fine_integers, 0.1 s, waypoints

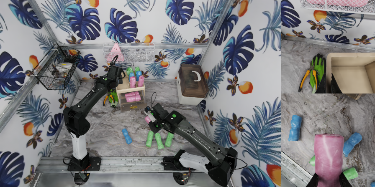R 192 -136 179, 30 26 -92, 62 -78 -2, 28. L 520 129 274, 81 15 -57, 18 -98 -1, 8. Camera -116 -58 886, 62 0 -78, 0 -100 0
19249,-13561,17871,-27700,-9616,-5729,2792,52012,12885,27415,-26961,-2426,-14066,796

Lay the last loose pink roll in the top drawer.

21299,-11389,22244,-26488,-13394,-6308,0,52101,13100,27321,-26962,-2352,-13978,0
